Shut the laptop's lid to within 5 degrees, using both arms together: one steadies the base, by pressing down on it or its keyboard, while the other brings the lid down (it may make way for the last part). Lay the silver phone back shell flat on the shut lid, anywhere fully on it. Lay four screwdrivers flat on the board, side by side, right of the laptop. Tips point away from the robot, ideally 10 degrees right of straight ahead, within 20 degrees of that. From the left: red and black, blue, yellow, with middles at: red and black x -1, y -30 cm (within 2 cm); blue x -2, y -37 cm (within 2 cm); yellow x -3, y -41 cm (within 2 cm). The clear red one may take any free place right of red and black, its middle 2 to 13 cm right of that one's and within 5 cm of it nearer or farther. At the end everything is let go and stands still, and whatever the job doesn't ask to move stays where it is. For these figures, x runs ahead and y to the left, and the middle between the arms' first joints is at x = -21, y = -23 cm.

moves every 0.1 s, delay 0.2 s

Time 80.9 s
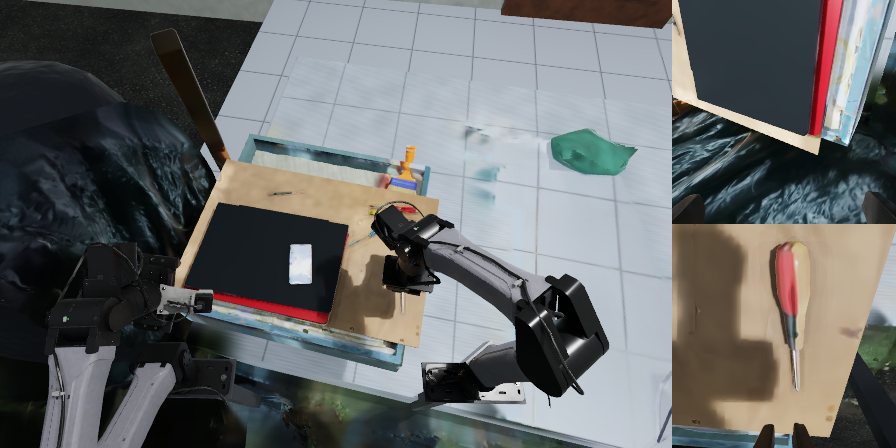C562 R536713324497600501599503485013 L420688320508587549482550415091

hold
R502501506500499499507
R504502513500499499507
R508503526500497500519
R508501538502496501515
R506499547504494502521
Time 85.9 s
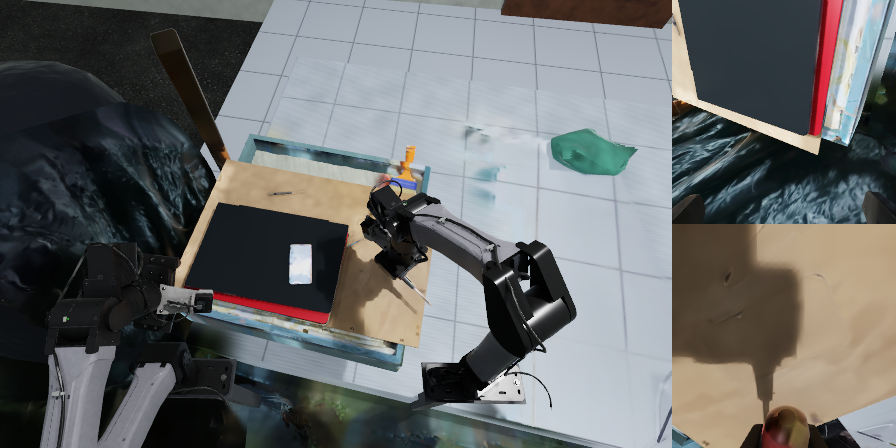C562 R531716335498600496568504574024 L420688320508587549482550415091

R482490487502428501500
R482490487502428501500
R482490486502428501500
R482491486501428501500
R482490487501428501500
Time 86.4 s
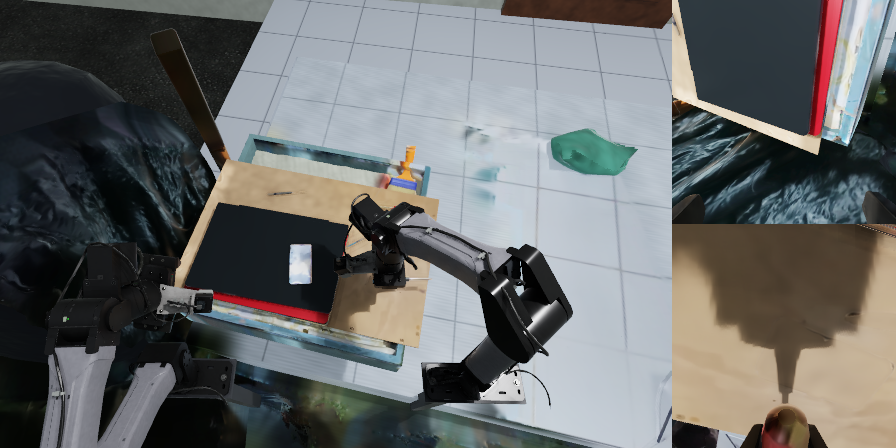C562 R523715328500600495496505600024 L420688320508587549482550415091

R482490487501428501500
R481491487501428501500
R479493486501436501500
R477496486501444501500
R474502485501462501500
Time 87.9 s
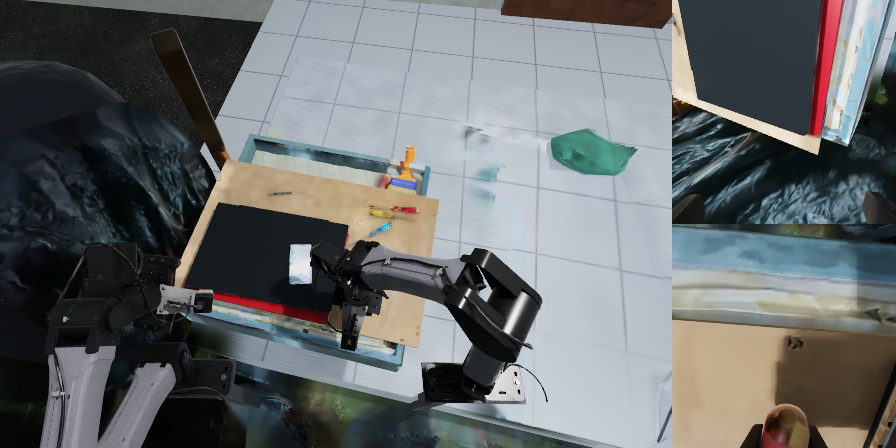C562 R509726311504600497402504517024 L420688320508587549482550415091

R497505500
R498504499
R499504499
R499504499500499499514
R499503499500500499511
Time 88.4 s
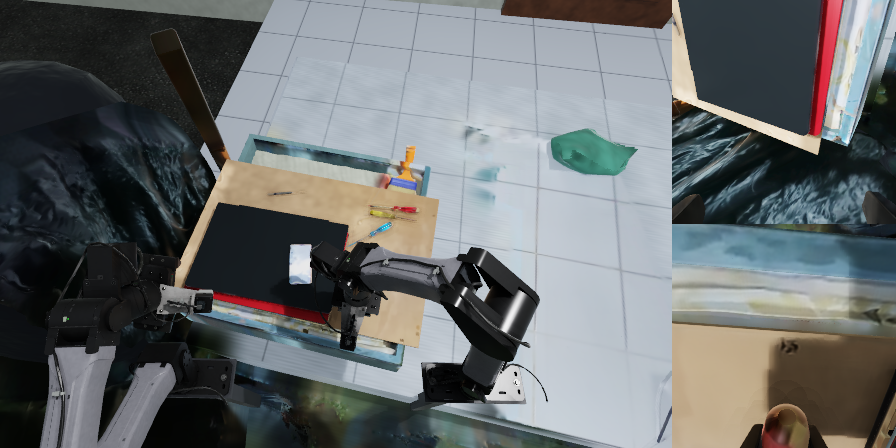C562 R508727312503600498402503517024 L420688320508587549482550415091

R500502499500500499507
hold
hold
hold
hold
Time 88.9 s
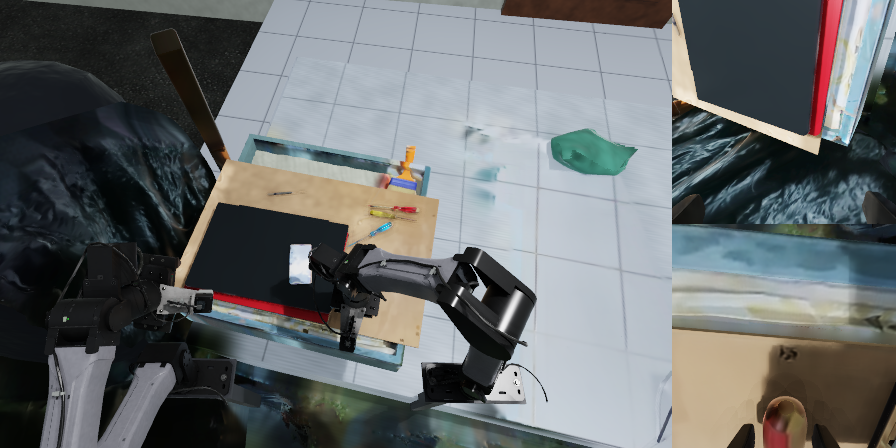C562 R508728311504600498401504516035 L420688320508587549482550415091

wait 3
R500487500
R500474500
R503459508500504500500
R505445517501507501500
R515451537501516501500
R528463551500524501500
R536478561499530499500
R537487562498532498500
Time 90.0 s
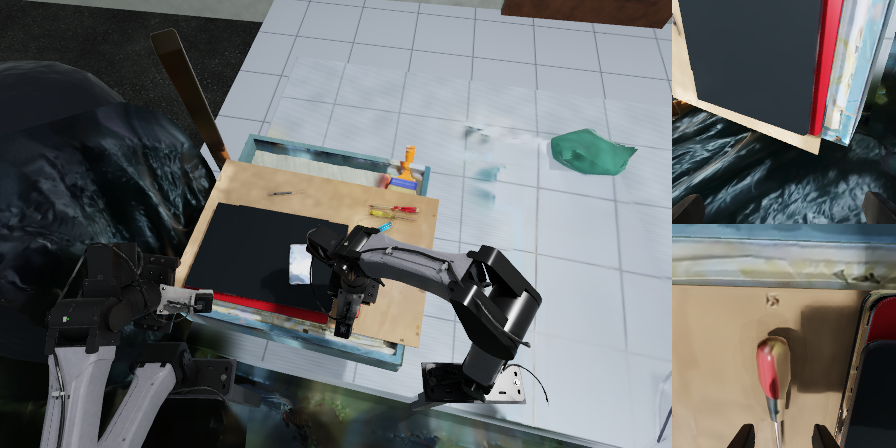C562 R508717319503600499403503525035 L420688320508587549482550415091

R533493563498532498500
R533494563498532499500
R531493560498531499500
R529492556498529500500
R525493544498525500500
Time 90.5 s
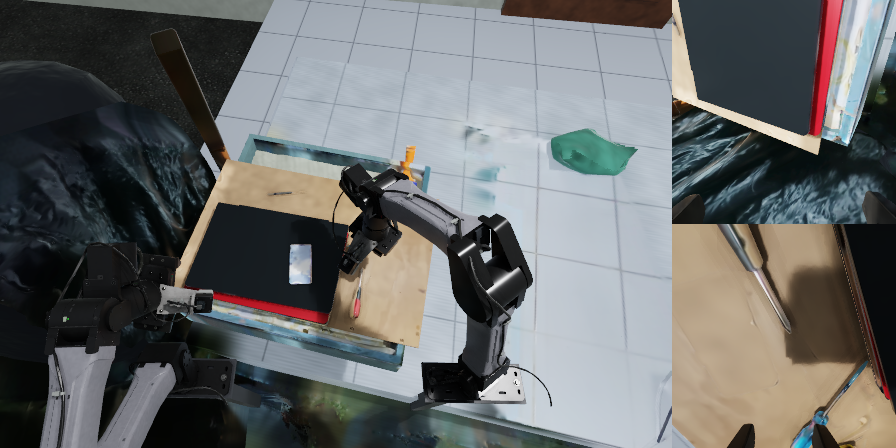C562 R518714348502600498423503563035 L420688320508587549482550415091

R522494534497521499500
R516494521497515499500
R512494513497511500500
R510494504497507500500
R508494501498505500500
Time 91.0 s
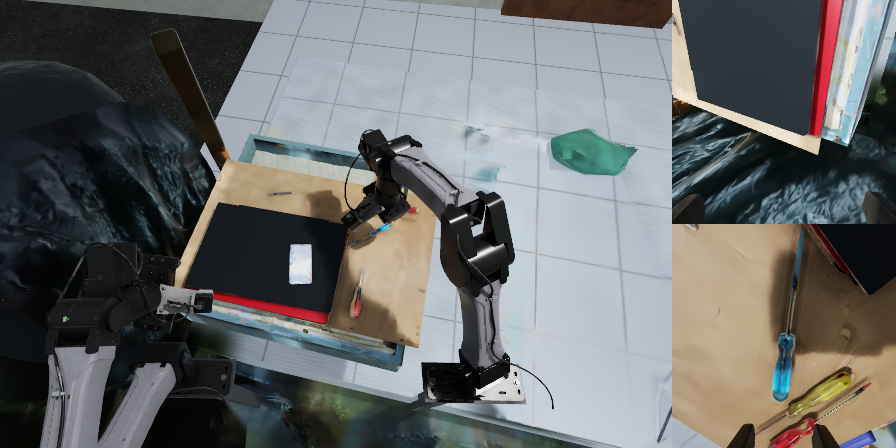C562 R524714367501600498443502582035 L420688320508587549482550415091

R506494501498503500500
R505495501
R505495501
R505495501
R504496501
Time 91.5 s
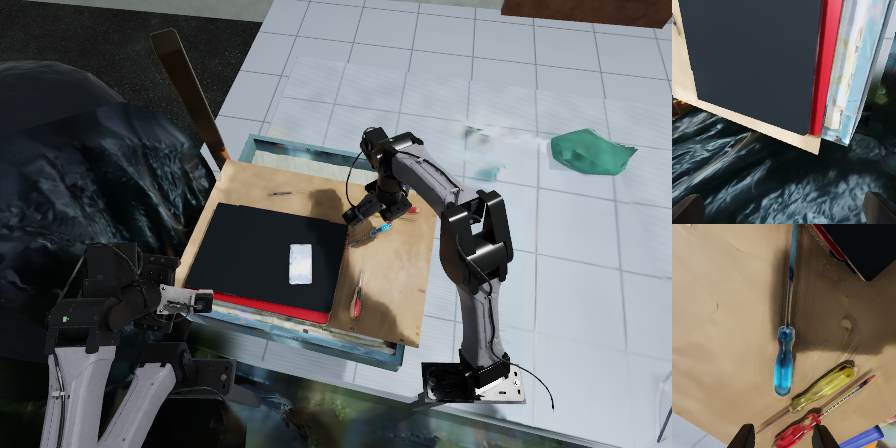C562 R525714367501600497446504584035 L420688320508587549482550415091

R503497500
R501499499
hold
hold
hold
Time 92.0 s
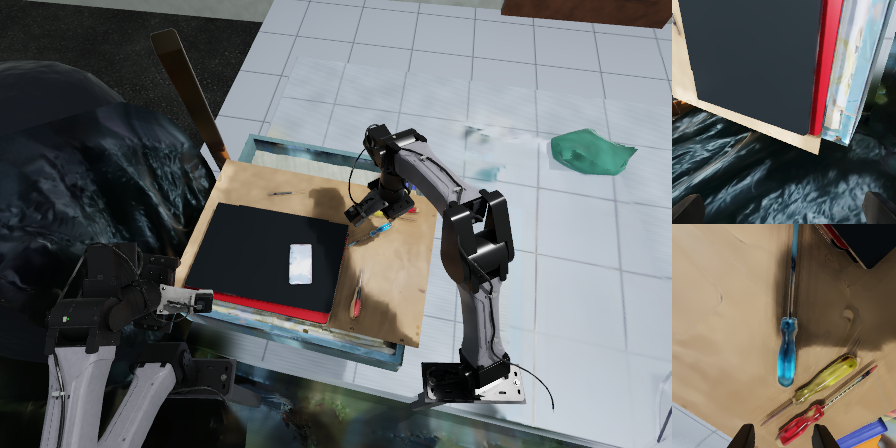C562 R527712368502600496448505585035 L420688320508587549482550415091

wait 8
R495509499500502500500
R491518497501504500500
R489528497501505500500
R489537496500505500500
R489536497
R490533499
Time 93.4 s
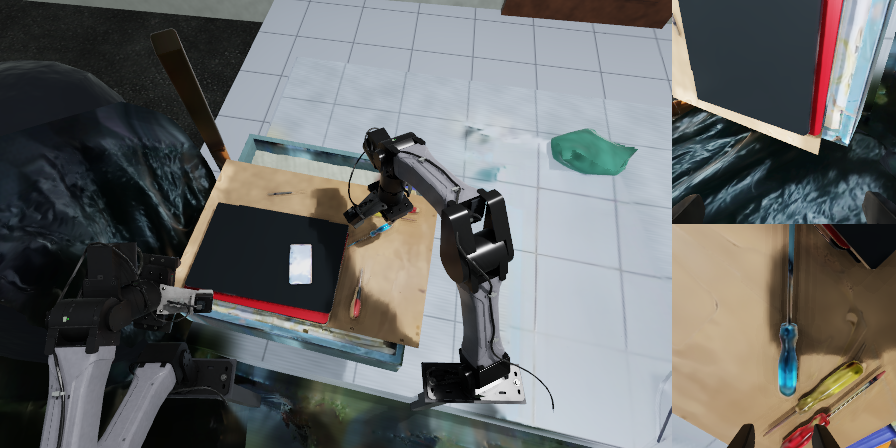C562 R527716367502600495451505587035 L420688320508587549482550415091

R492526500
R493521500
R493518499
R494517498
R494515497
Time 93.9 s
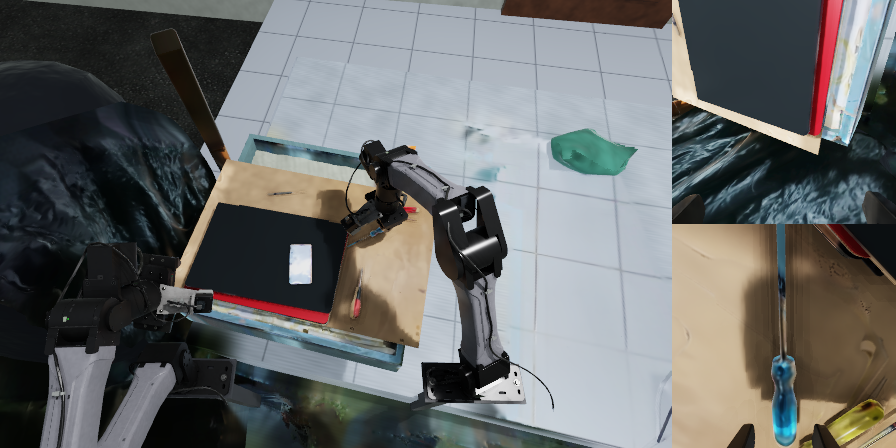C562 R525725367502600495454505588035 L420688320508587549482550415091

R495514496
R495512495
R495510495
R495509494
R495509494
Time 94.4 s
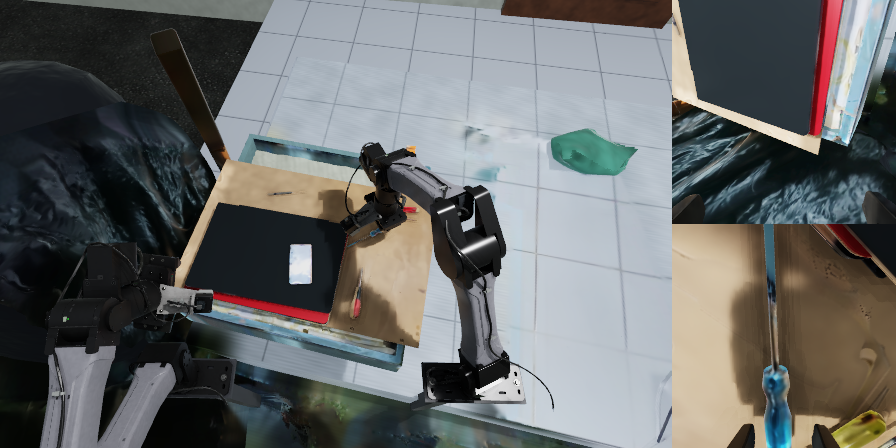C562 R525727368501600496454504589035 L420688320508587549482550415091

R495509494500499500495
R496507495500499500495
R497504498500499500490
R499501501501500500490
R500500501501500500490
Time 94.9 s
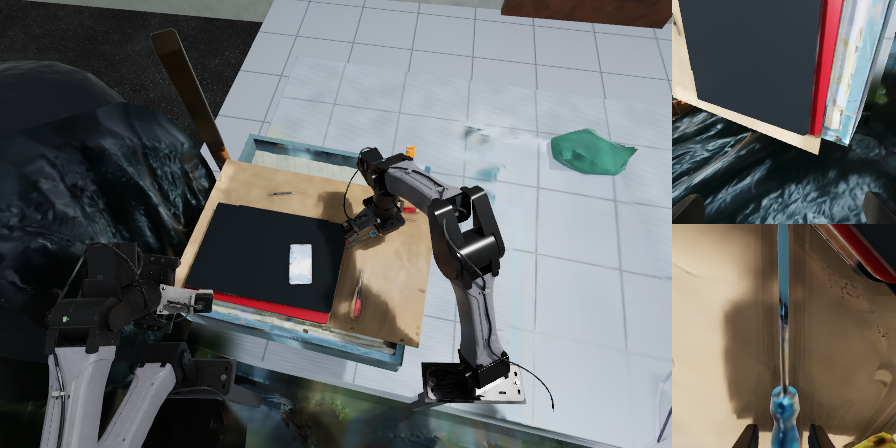C562 R524729366502600495453505588029 L420688320508587549482550415091

R501500500500500500490
R501500499500500500490
R501499500500500500492
R501499500500500500492
R501499499500500500495
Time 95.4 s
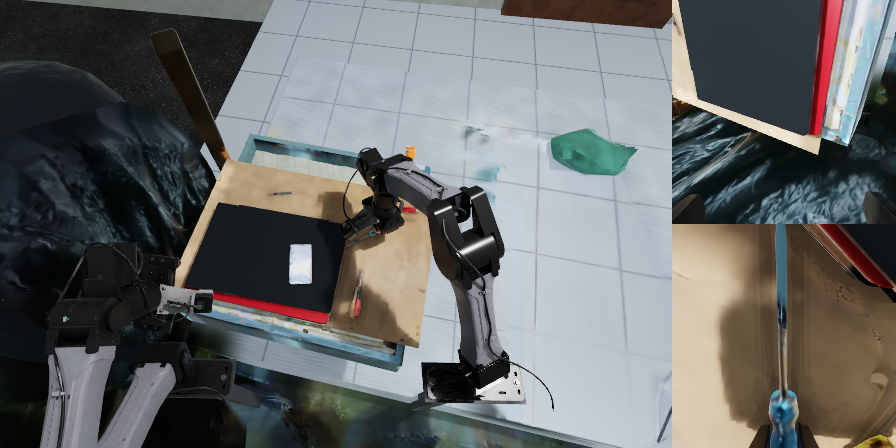C562 R524730367501600496453504588016 L420688320508587549482550415091

R501499499500500500505
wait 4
R500486500
R500474500
R500459495500507500500
R499444492500514500500
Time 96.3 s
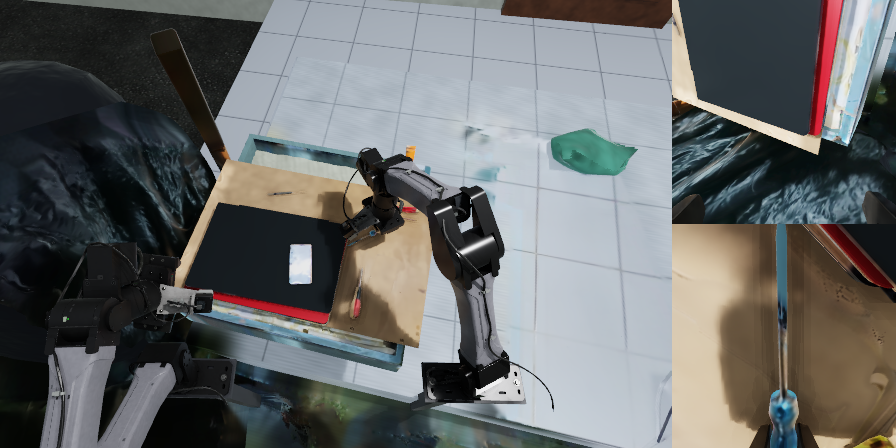C562 R524730367501600496453504588016 L420688320508587549482550415091

R498445484502530501500
R497452475503543501500
R498466464503555501500
R499480457500562500500
R499487459500566500500
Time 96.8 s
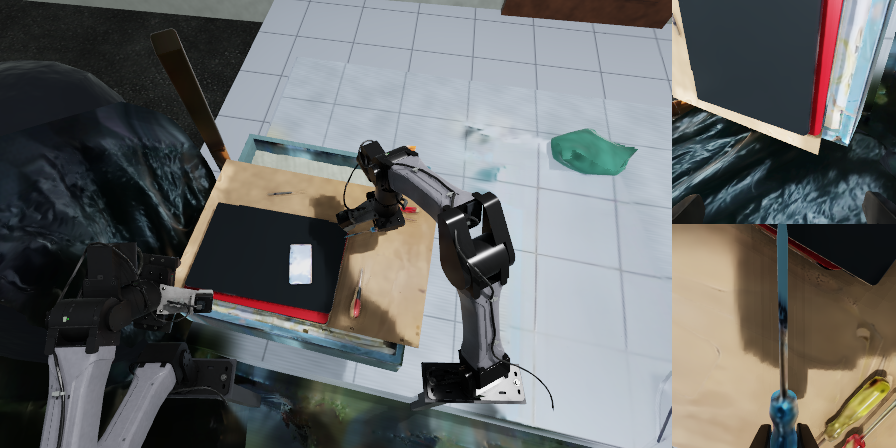C562 R524719362500600495479505598016 L420688320508587549482550415091

R497487465503569500500
R496486468505570501500
R494484471507571501500
R494485473508571501500
R494486473507571501500
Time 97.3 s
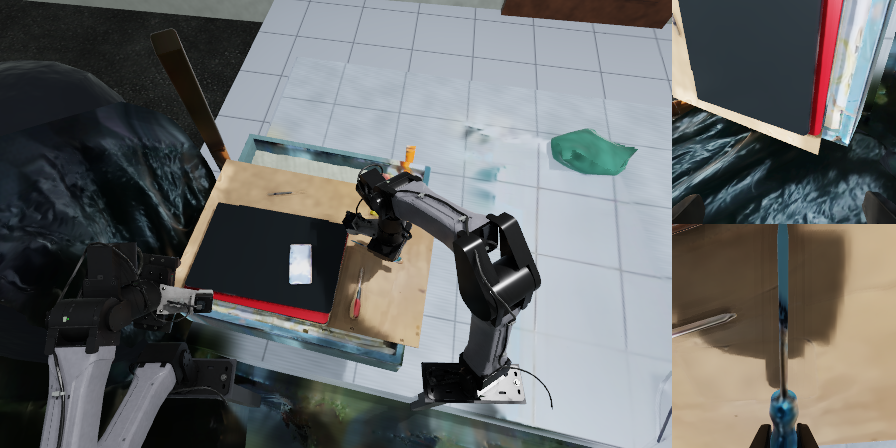C562 R527718344501600491554507584016 L420688320508587549482550415091

R494488472507571501500
R494489472507570501500
R494493472507559502500
R495496474506549502500
R495502477506533502500
